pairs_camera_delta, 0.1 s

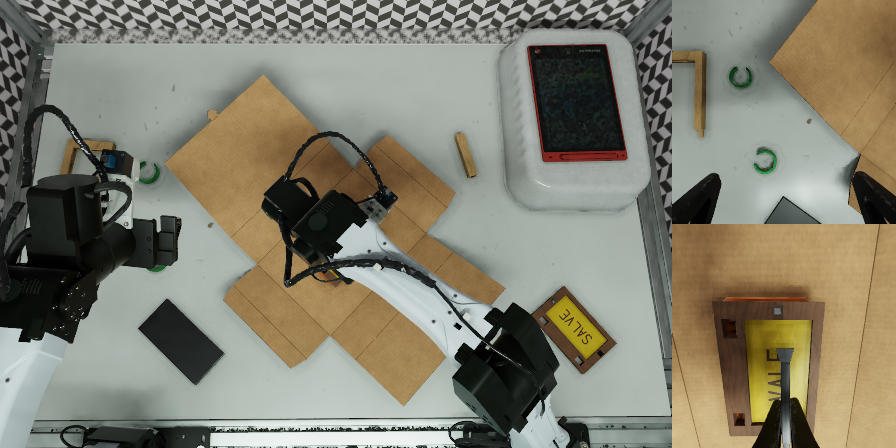R 17 44 808, 15 13 98, 72 66 -19, 6. L -275 -4 698, 5 -29 96, 99 10 -2, 91. Camera 851, 1 -25 -97

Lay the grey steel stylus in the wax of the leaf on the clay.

R: position x=+1 y=-14 z=-5 rotation rx=+3.0 ry=+0.5 rz=-0.1 grip=-6 | L: rotation rx=+0.0 ry=+0.0 rz=-0.1 grip=+1
